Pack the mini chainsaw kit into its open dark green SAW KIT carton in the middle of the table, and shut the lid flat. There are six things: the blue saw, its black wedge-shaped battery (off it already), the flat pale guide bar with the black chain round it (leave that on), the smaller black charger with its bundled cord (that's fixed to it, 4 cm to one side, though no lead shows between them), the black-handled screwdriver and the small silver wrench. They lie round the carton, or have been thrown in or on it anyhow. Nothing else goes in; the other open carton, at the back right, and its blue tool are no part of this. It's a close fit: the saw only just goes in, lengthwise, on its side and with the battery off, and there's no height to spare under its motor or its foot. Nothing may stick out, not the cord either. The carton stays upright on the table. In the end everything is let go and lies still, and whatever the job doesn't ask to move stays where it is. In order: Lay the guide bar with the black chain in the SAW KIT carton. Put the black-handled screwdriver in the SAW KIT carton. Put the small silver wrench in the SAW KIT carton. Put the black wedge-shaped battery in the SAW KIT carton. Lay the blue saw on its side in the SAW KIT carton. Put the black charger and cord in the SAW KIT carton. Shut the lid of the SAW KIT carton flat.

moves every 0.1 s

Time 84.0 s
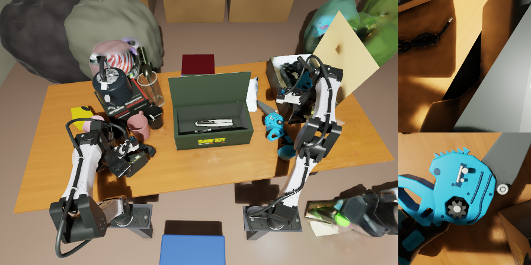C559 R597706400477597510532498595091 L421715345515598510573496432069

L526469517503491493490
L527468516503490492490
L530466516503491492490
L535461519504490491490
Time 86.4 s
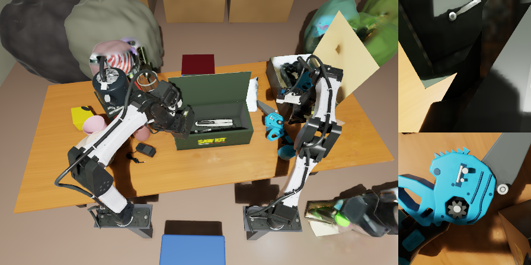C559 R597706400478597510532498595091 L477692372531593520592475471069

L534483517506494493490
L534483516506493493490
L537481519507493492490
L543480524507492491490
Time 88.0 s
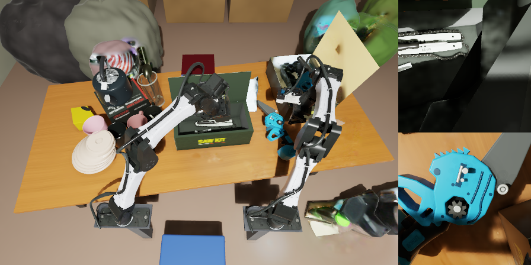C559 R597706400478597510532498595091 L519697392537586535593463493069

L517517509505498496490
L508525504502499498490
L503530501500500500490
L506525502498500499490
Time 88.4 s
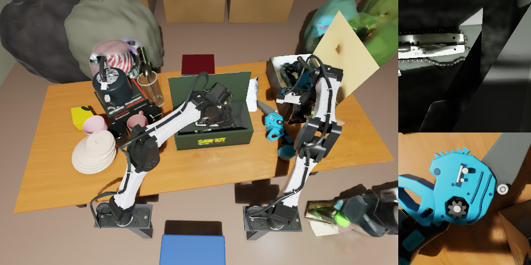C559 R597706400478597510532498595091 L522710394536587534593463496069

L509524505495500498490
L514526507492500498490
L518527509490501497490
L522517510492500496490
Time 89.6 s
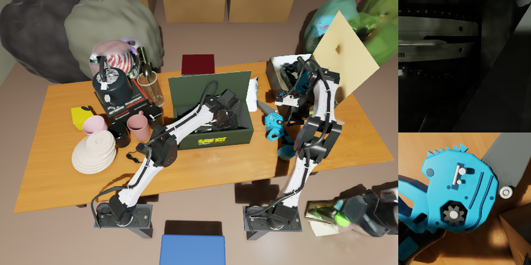C559 R596712400477597509532498595091 L530731397533592520593465507069

R489525496495501501500 L507506502
R491522499497501501500 L506506502
R491523498497501501500 L506506501
R492518497497501501500 L506507501
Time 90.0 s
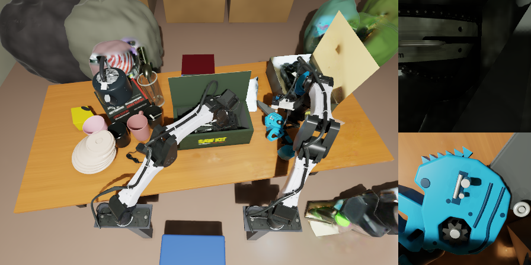C559 R594718400477597508532500595091 L530731397533592520593464507069

R493515496 L506507501
R493513497 L506507501
R493513497 L506507501
R493513498 L506507501
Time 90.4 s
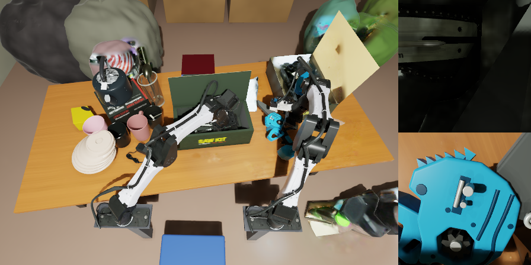C559 R593721400477597508533500595091 L530731397534592521593464507069

R494512497 L506507501
R494512497 L506507501501502499520
R494512497 L504506500500502499520
R494509497 L503507499500502500517
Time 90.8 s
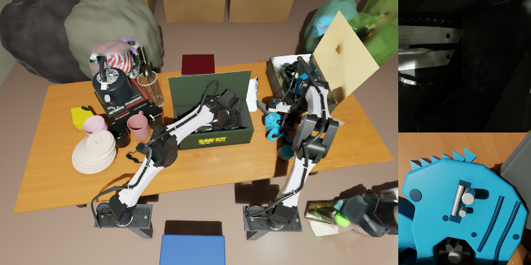C559 R593723401477597507533501594091 L532731399537590523592461506088

R494507497 L497508495498502502500
R495505497 L497506496499501502500
R495505497 L497505496
R496505497 L497502498
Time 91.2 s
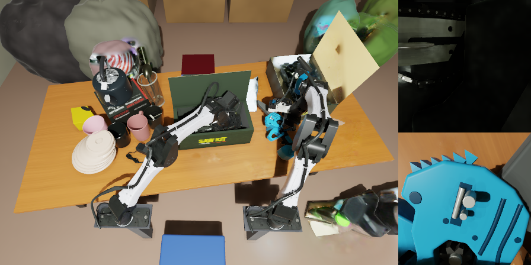C559 R593724400477597507533501594091 L532733398537591521592462505088

R496505497 L498499500
R496504498 L498498500
R498502499 L498498500
L498498501
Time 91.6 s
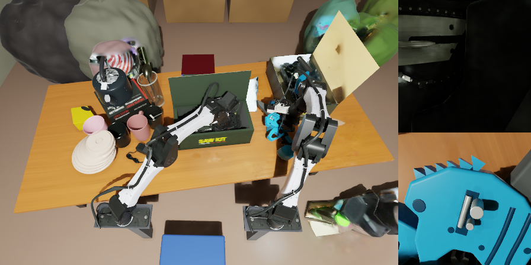C559 R592725400476597506533502594091 L532734397536591520592462505088

L499497501
L499495502
L500495502
L500495502
L500495502
L500495502
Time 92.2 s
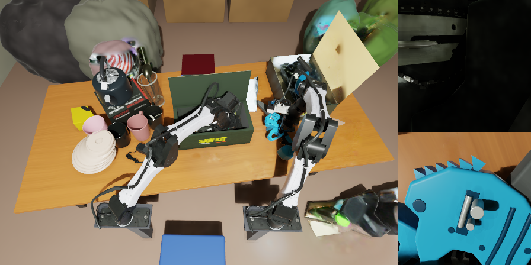C559 R592725400476597506533502594091 L532734397536591520593463505088

L500495501
L501495502
L501495501
L501495501
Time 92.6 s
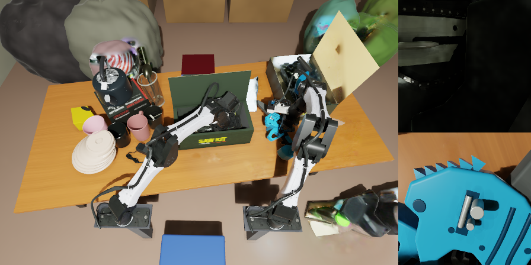C559 R592725400476597506533502594091 L532734397535591521593463505088

L501495501
L503495500500501496500
L505495501500502493500
L508495499500504490500
L511493496499506486500
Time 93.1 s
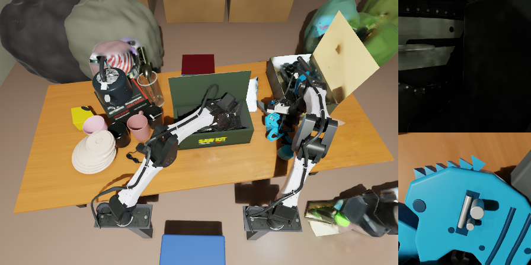C559 R592725400476597506533502594091 L533735398539589522591459504088

L511490495498507486500
L511490494497507486500
L511491494497507486500
L510492494497506488500
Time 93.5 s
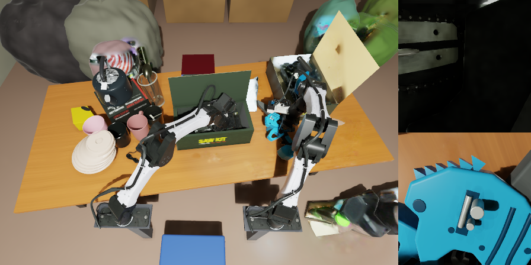C559 R592725400476597506533502594091 L534735398548585521587451501089

L509493493497506492500
L508494493497505494500
L508494493497505494500
L508494493497504494500
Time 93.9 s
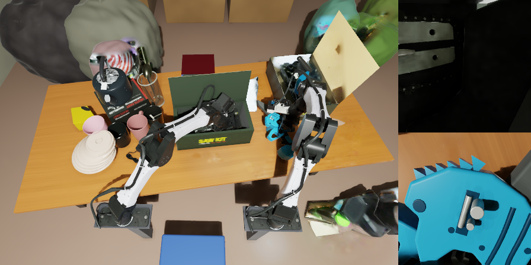C559 R592725400476597506533502594091 L534734398550584520586449500089

L508494493497504494500
L507495494498504495500
L505495495498503496500
L503497496499502498500
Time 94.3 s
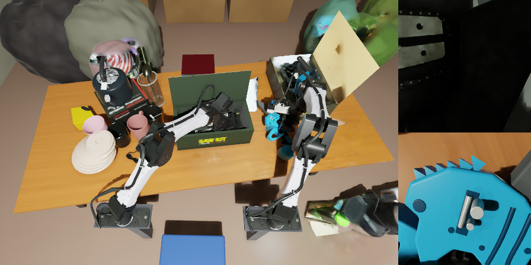C559 R592725400476597506533502594091 L536734397554583517584446499089

L502497498
L500498500
L499498501
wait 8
R498500500 L499496501
R497500500 L499494500
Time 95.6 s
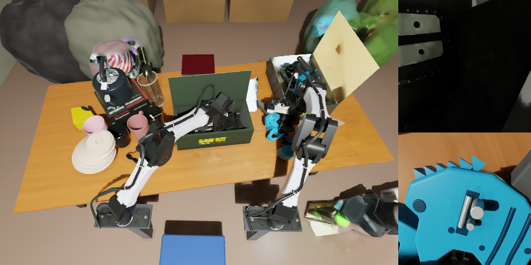C559 R592725400476597506533502594091 L536733397555582516583445499089

R498500500500500500460 L496486500501499501500
R498500501500500500460 L493481501502498503500
R498500501500500500460 L488474502504497507500
R499501500499500500460 L485468505508496510500
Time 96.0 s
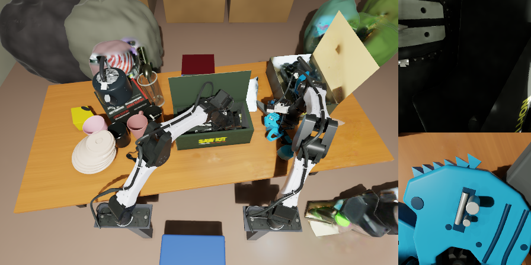C559 R591724400476597507534501594066 L533728394551585514586449500089

R499501500499500500460 L487458508514495510500
R499501500499499500460 L491452507519495510500
L496460505518496508500
L497462503516497507500
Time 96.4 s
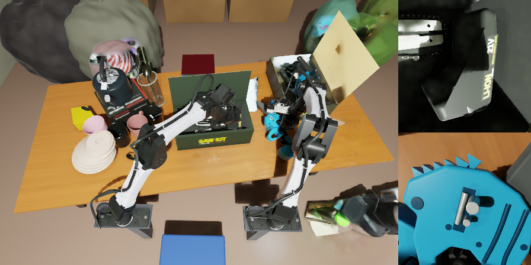C559 R591724400477597507533501594066 L530713394545586526589455496089

L494465503514496507500
L493465505513496506500
R499496502 L486463502512494504500
R499490502 L478463500510492503500
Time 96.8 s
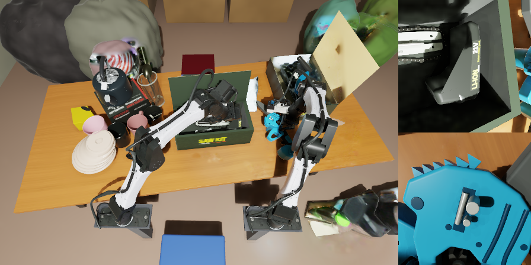C559 R591724400477597506533502594066 L527702393542584535590458494089

R500489502 L478474499507492504500
R500479503503501500490 L470492498504488506500
R501471504504501499490 L463511496501485508500
R501464503505501499490 L457518496499482508500
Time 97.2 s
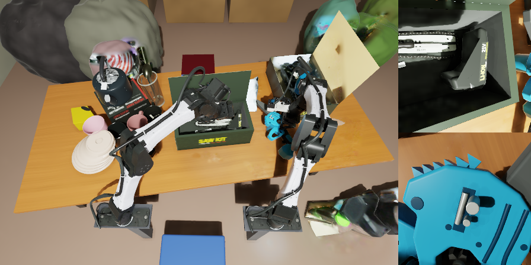C559 R591721400477597505532503595066 L518695389536584541592460500089

R501470504505501499490 L469512501501485506500
R500468505506502499490 L468508502502484505471
R500463503506503500490 L463510501501482505471
R499458503507504500490 L455513498500480506486
